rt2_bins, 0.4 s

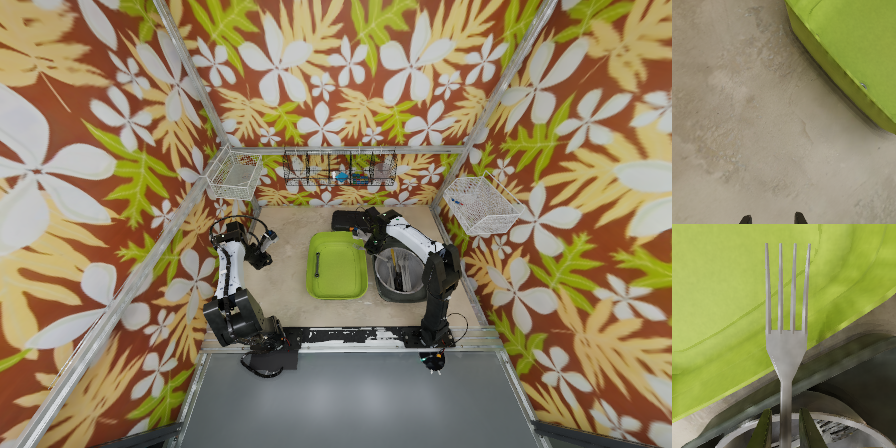R 336 -99 127, 3 13 -99, 84 -54 -4, 18. L 271 355 172, 27 -25 -93, -66 -76 1, 28. Camera -119 64 893, 63 0 -78, -1 -100 0

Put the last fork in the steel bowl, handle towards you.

0 97 53 127 122 132 23 255 128 128 128 128 128 128 181
